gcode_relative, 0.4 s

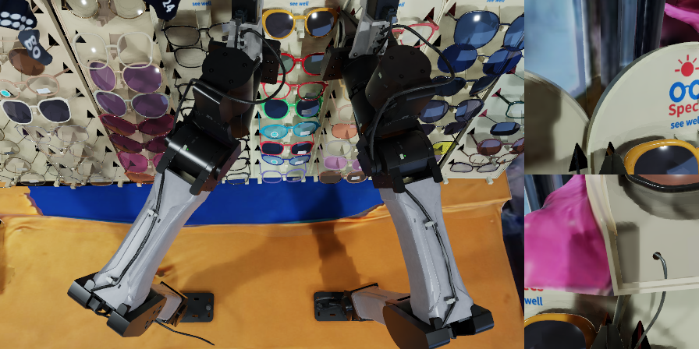R 450 -121 500, 98 18 -2, 18 -98 -4, 0. L 442 19 505, 98 -20 -1, -20 -98 -2, 0. Camera 48 18 903, 33 -2 -94, -1 -100 2

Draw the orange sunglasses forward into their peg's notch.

T1 G91 G1 X-4.1 Y1.6 Z2.8 A0.9 B-1.2 C0.8 S0.0
T2 G91 G1 X-3.3 Y-2.1 Z2.6 A0.5 B-1.7 C-0.4 S0.0
